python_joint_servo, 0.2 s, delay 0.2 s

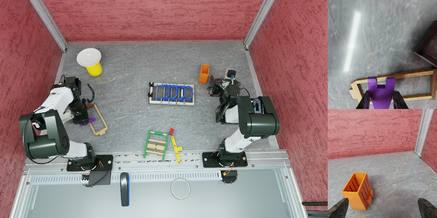R joints -2 88 14 65 2 5, 377 -326 125, 98 -8 -17, -9 -99 -7, 99. L joints 9 78 46 -60 -4 -101, 191 347 60, -7 7 -100, 94 34 -4, 31. Camera -195 -17 917, 46 -2 -89, -3 -100 0
right.servo_j([-0.041, 1.544, 0.250, 1.135, 0.033, 0.085])
right.gripper.move(0.099)
left.servo_j([0.155, 1.370, 0.800, -1.044, -0.070, -1.766])
left.gripper.move(0.031)

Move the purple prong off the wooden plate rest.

left.servo_j([0.483, 1.197, 0.637, -1.016, 0.003, -1.707])
left.gripper.move(0.000)
